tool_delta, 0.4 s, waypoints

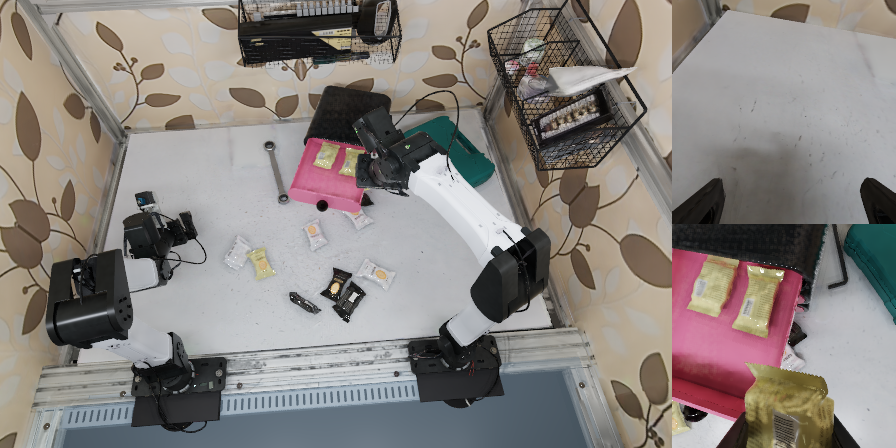R 74 730 543, -11 86 50, 99 12 1, 40. L -436 899 534, -13 52 85, 97 -11 21, 90. Camera 969, -1 87 50, 100 1 0

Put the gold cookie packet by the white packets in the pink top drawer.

R532420515508479525496 L500500500
